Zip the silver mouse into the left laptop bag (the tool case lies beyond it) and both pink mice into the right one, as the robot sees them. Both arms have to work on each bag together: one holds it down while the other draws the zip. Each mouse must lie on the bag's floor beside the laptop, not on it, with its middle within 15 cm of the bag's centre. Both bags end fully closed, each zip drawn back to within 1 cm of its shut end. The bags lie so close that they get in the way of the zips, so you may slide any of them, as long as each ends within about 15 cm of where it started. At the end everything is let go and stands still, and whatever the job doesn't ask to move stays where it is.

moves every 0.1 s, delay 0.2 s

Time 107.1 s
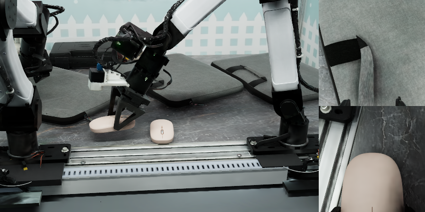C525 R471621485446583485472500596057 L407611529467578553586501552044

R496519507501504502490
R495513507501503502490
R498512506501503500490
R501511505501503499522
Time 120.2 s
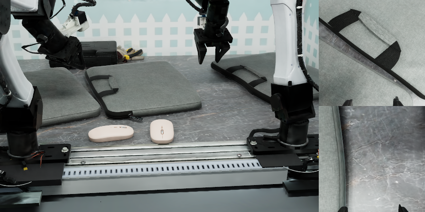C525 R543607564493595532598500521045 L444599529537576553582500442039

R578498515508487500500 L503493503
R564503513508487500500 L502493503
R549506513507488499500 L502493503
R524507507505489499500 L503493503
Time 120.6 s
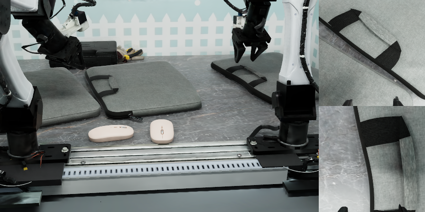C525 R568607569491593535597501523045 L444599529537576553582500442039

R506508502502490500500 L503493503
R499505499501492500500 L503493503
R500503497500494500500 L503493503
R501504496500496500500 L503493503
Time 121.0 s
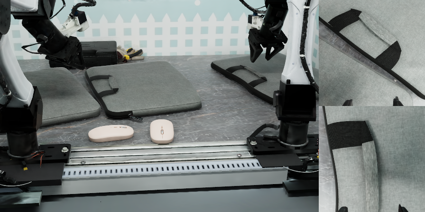C525 R577608573489591540596499529045 L444599529537576553582500442039

R501504496499497500500 L503493503
R502504496 L502494502
R502504495 L502496501
R502504495
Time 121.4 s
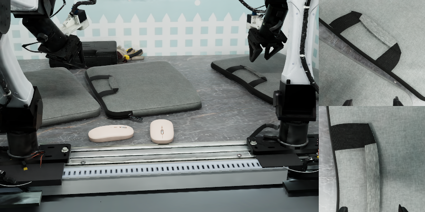C525 R577608573488591540595499530045 L444597530538576553582500443039

R502504495
R502504495
R502504495
R502504495
R502504495
R501504495
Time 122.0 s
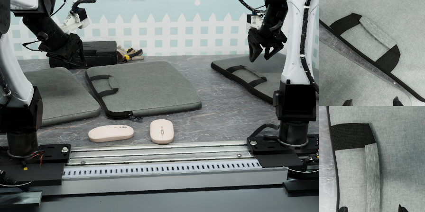C525 R577608573488591540595499531045 L444597530538576553582499443039

R500503496
R501502497
hold
hold
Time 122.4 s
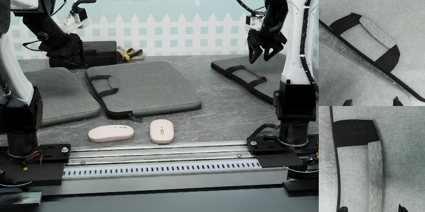C525 R576609572487591539594499533045 L444597530538576553582499443039

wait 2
R500509505
R498518510
R496526516
R495530518
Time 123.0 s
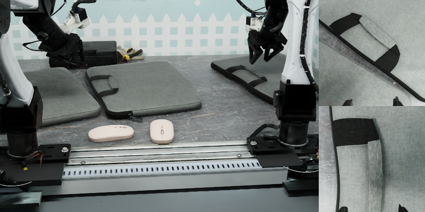C525 R577610572487591539594499533045 L444597530538576553582499443039

R497526512500500499500
R497521506500500499500
R497519500499501499500
R498519498498501499500
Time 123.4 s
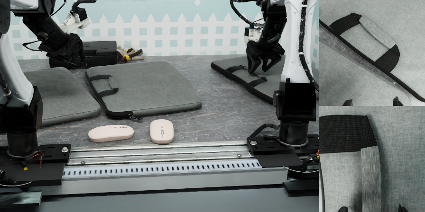C525 R577620575487592536594500534045 L444597530538576553582499443039

R498517497497501499485
R498517495496501499485
R497517493495501500491
R498517491494501499500
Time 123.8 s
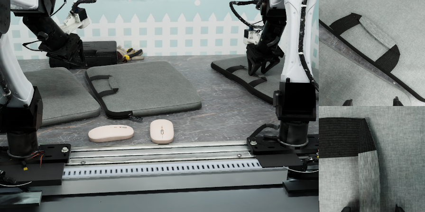C525 R577621576487591539594499534035 L444597530538576553582499443039

R498517491494501499500
R498517491494501499500
R498517491494501499489
R498517491494501499489
R498517490494501499494
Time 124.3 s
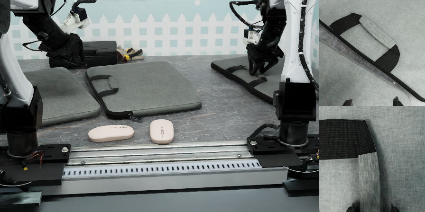C525 R577621577487591539594499534026 L444597530538576553582499443039

R500517491494501499500
R501517491494501499500
R501517491494502498500
R501517491494502498480
R501517491494502498480
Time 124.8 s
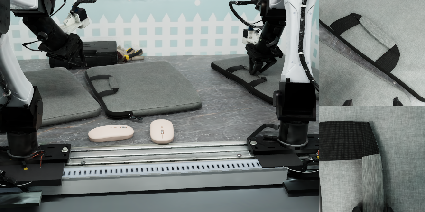C525 R576621577486591539594500534021 L444597530538576553582499443039

R501517491494501498484
R501517491494501498487
R501517491494501498487
R501517491494502498487
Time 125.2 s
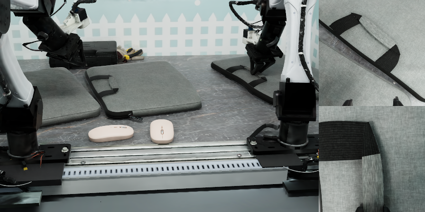C525 R576621577486591539594500534014 L444597530538576553582499443039

R500509494496507499490
R499500498499513500490
R495500496499517500490
R492501493498520500490
R490501491498521500490
R490502489497522500490
R491502487497521500490
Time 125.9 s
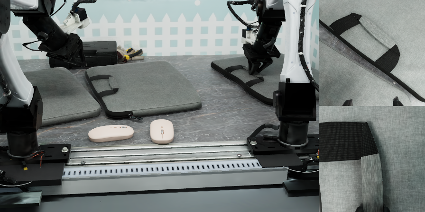C525 R574621577490591541596499526014 L444597530538576553582499443039

R491502486497521500490
R491502485497521501490
R491502484497521501490
R492502484496521500490
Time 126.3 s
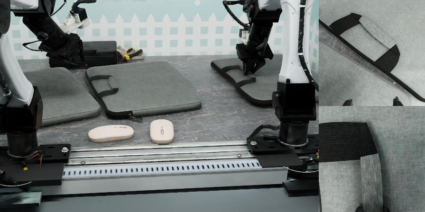C525 R569621576496590543599499512015 L444597530538576553582499443039

R492502484496521500490
R494502484496519500490
R497502484496517500490
R501502486496514500490
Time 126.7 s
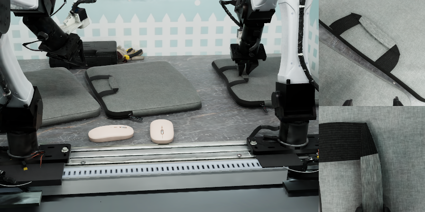C525 R565621574500590543600499501015 L444597530538576553582499443039

R503502487497511500490
R504502487497510500490
R504502487496509500490
R504502488496509500526
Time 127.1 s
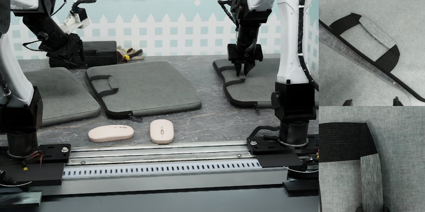C525 R564621574503590543600499496015 L444597530538576553582499443039

R504502488496509500526
R504503488496508500521
R504502492497505498500
R504502492497504498500
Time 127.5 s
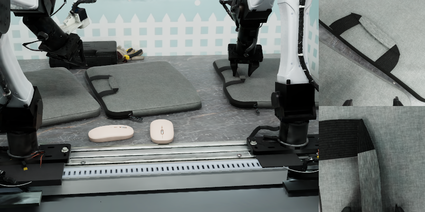C525 R564621573503591542600500492039 L444597530538576553582499443039

R504502492497503498500
R501502497498498497500
R499502502498493497500
R499490500498494497500 L515499497499500500500
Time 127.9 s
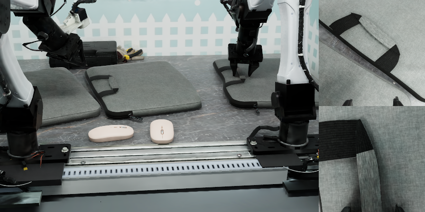C525 R564621573503591542600501491039 L444597530538576553582499443039

R499477497499495498500 L530497495498499500500
R498467496499498498500 L554499492496498500500
R499458498 L565502493494494500500
R508454496500500499539 L571507496494490500500
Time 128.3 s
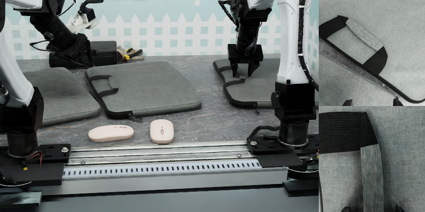C525 R563620571502592538600499496039 L453597528541577549579498438039

R517456492498501498539 L571509500494486500500
R536468478487503499521 L571508502497483499500
R553478467477505499500 L572506504499482498500
R553492463475504500500 L574506505500483497500
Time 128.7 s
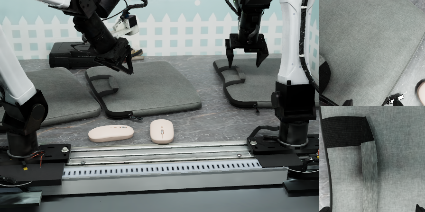C525 R566611569502594535600499496078 L480600521542582539575492435039

R543508462476502502500 L574507505501484497500
R521525469481499502500 L575509504502485496500
R505529480488497501500 L576511502502486495500
R497530491494496500500 L576513501503487495500
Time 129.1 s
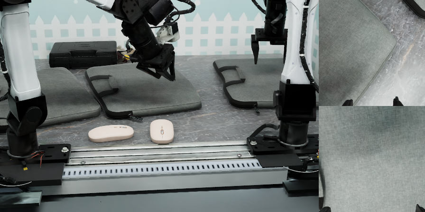C525 R584609562504599517599498487078 L507604517540584538579490440039

R497531496498497500500 L576515501503488494500
R497528494496498500500 L576518501504489494500
R497525488493499500500 L576520501504490494500
R497522483491499500500 L561522502504491495500
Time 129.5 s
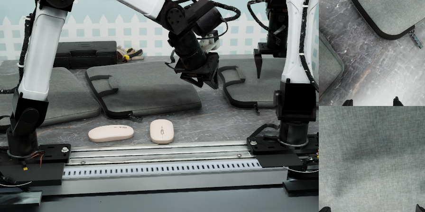C525 R584618557502600508599499489078 L535609514542582539582485444039

R497522478489499500500 L546524503503492497500
R496529471485499501500 L520518507503492500500
R495536464481499501500 L505510510503493501500
R496535465482499501500 L495506510504494502500
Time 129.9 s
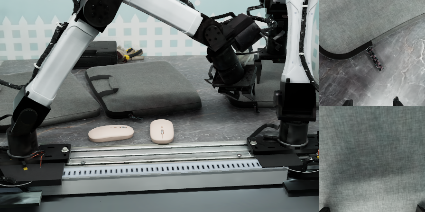C525 R584621556502600506599499490078 L559616511546579541582479447039

R496535465482499501500 L493504510504495502500
R496534466482499501500 L493504509504495502500
R496533467483499501500 L494504509503496502500
R496533467483499501500 L494504509503496502500
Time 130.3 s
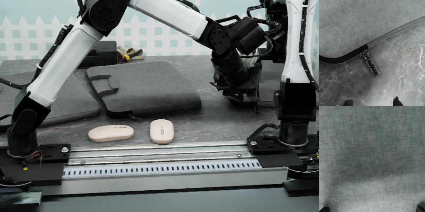C525 R584621556502600506599499490078 L559617511545579542583479449039

R496533467483499501500 L494504508503496502500
R496533467483499501500 L494504508503496502500
R496533467483499501500 L494504508503496502500
R496533467483499501500 L494504508503496502500
R496533467483499501500 L494504508504496502500
R496533467483499501500 L494504508503497502500
R496533467483499501500 L495505506502498502500
R496533467483499501500 L496505504502498502500
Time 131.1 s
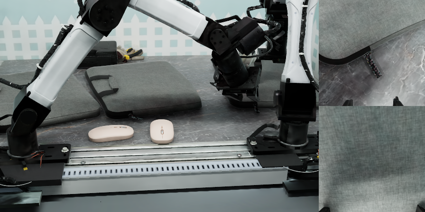C525 R584621556502600506599499490078 L558616512544578544584480450039

R496533467483499501500 L496505503
R496533467483499501500 L496505503
R496533467483499501500 L496506503
R496533467483499501500 L496506503
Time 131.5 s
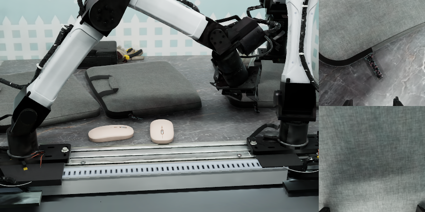C525 R584621556502600506599499490078 L558616512544578545585481450039

R496533467483499501500 L497506503
R496533467483499501500 L497506503
R496533467483499501500 L497506503
R496533467483499501500 L497506503
R496533467483499501500 L497506503
R496533467483499501500 L497505502
R496533467483499501500 L497506502
R496533467483499501500 L498505501
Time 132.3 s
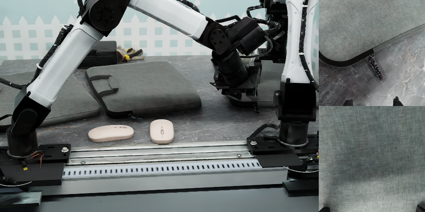C525 R584621556502600506599499490078 L558616513543578546585481451039

R496533467483499501500 L498505500
R496533467483499501500 L498505500
R496533467483499501500 L501506501
R496533467483499501500 L504507502
R496533467483499501500 L506507502
R496533467483499501500 L509504503
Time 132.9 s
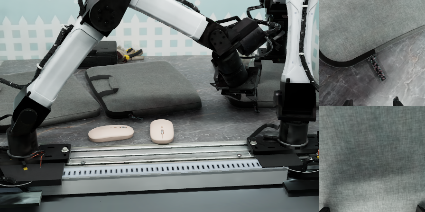C525 R584621556502600506599499490078 L558617513542578546585482451039

R496533467483499501500 L509501503
R496533467483499501500 L509500503
R496533467483499501500 L507503502
R496533467483499501500 L506505502
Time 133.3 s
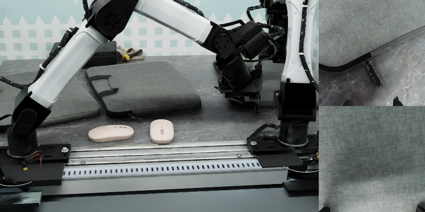C525 R584621556502600506599499490078 L561619514543578546585482451039

R496533467483499501500 L504505501
R496533467483499501500 L502506502
R496533467483499501500 L501507503
R496533467483499501500 L501507503
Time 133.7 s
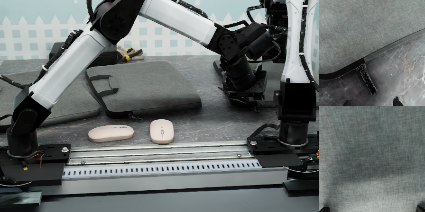C525 R584621556502600506599499490078 L563620515543577546585482451039

R496533467483499501500 L502508503
R496533467483499501500 L502508504
R496533467483499501500 L502506504
R496533467483499501500 L502506506
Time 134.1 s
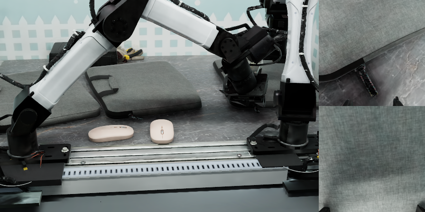C525 R584621556502600506599499490078 L564622515543578546585482451039

R496533467483499501500 L503505507
R496533467483499501500 L504505508
R496533467483499501500 L505505508
R496533467483499501500 L505505507
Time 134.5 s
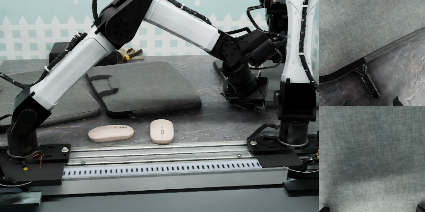C525 R584621556502600506599499490078 L564624515542579546586483451039

R496533467483499501500 L505504507
R496533467483499501500 L504505506
R496533467483499501500 L504505505
R496533467483499501500 L503506504
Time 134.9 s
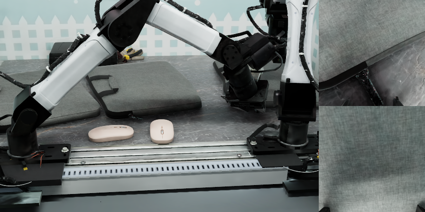C525 R584621556502600506599499490078 L565627517541579546586483452039

R496533467483499501500 L503507503
R496533467483499501500 L502509503
R496533467483499501500 L501510502
R496533467483499501500 L500512502
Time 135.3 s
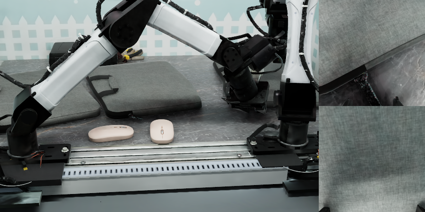C525 R584621556502600506599499490078 L565628517542578547586482452039

R496533467483499501500 L499515502
R496533467483499501500 L500500500500500500500
R496533467483499501500 L500500500
R496533467483499501500
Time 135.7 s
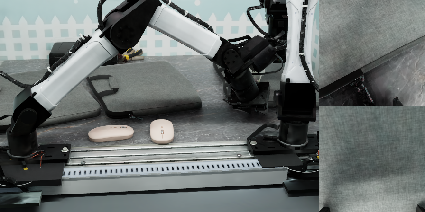C525 R584621556502600506599499490078 L567628518544577547585481452039

R496533467483499501500
R496533467483499501500 L494501500500500501487
R496533467483499501500 L490503500500500501487
R496533467483499501500 L490503500500500501483
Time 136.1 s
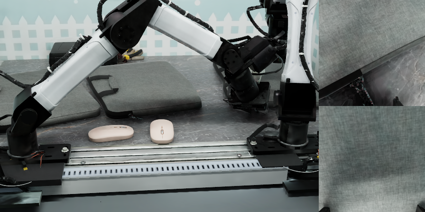C525 R584621556502600506599499490078 L567628518544577547585481452034

R496533467483499501500 L491502499499501501490
R496533467483499501500 L493501498498501501495
R496533467483499501500 L494501497
R496533467483499501500 L494501497
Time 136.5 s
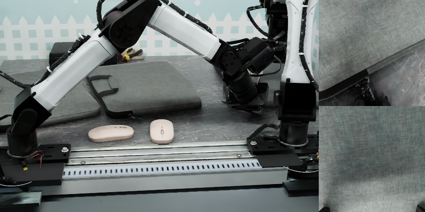C525 R584621556502600506599499490078 L566628518543576549586482453018

R496533467483499501500 L494501497498502501500
R496533467483499501500 L494501497498502501482
R496533467483499501500 L494501497498502502482
R496533467483499501500 L496501497498502501487
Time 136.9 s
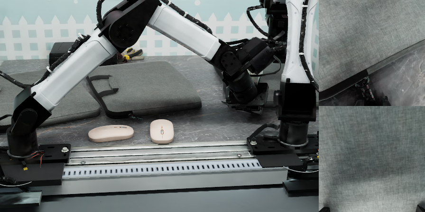C525 R584621556502600506599499490078 L565628518543576549586482453013

R496533467483499501500 L500500497497502499491
R496533467483499501500 L500500496497503499491
R496533467483499501500 L500500496497503499491
R496533467483499501500 L486517494495502506491
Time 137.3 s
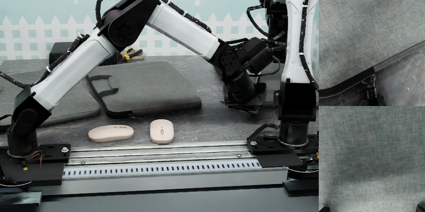C525 R584621556502600506599499490078 L564628518542576550587483453010

R496533467483499501500 L472535492493502513491
R496533467483499501500 L463536492494502515491
R496533467483499501500 L454537493494502518491
R496533467483499501500 L440538495494504523491
R496533467483499501500 L429541498495506527491
R496533467483499501500 L424539504496509528491
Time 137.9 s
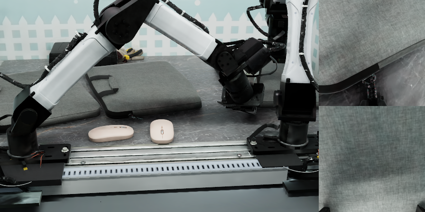C525 R584621556502600506599499490078 L561628518542576550586484452010

R496533467483499501500 L423537513497510527492
R496533467483499501500 L427535522498510525492
R496533467483499501500 L432533527498510524492
R496533467483499501500 L440531532499513521493
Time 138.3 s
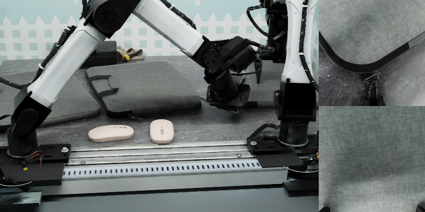C525 R584621556502600506599499490078 L549628520538578549582495444008

R496533467483499501500 L447529533499516519493
R496533467483499501500 L458525529499519516493
R496533467483499501500 L463521530499518514493
R496533467483499501500 L465522530499517514493
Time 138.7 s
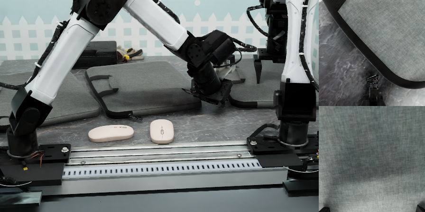C525 R584621556502600506599499490078 L543628532542578547575500434008

R496533467483499501500 L468522531498516514493
R496533467483499501500 L469523534498514513493
R496533467483499501500 L470525536498513513493
R496533467483499501500 L471525536498512512493
